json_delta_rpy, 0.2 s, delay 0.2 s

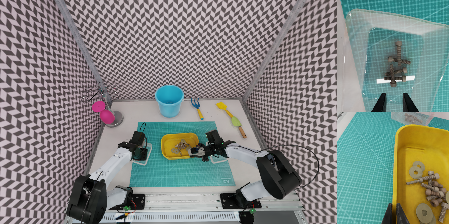R 225 -65 62, -2 79 -61, 98 14 15, 7. L 235 244 51, 25 -3 -97, -10 -99 1, 22. Camera -87 66 882, 63 1 -78, -1 -100 -2

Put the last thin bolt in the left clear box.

{"right": {"grip": 0.03}, "left": {"position": {"x": 1.9, "y": -8.7, "z": 38.5}, "rotation": {"roll": 0.3, "pitch": 1.5, "yaw": 4.9}}}
